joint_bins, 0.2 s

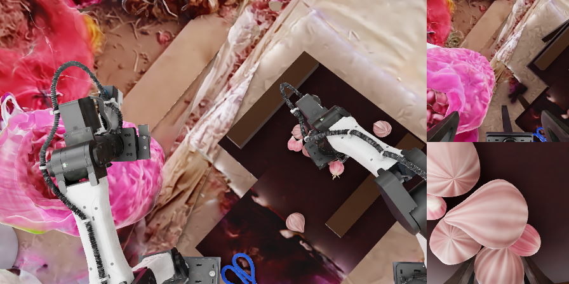R joints 39 123 84 -52 0 8, 302 -66 22, -1 -1 -100, 51 -86 0, 46. L joints 14 78 97 -85 5 12, 272 360 323, 42 0 -91, 1 -100 0, 94. Camera 5 -15 1280, 25 19 -95, 3 -98 -19

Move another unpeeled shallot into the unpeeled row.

127 123 135 116 128 126 115 128 128 128 128 128 128 255
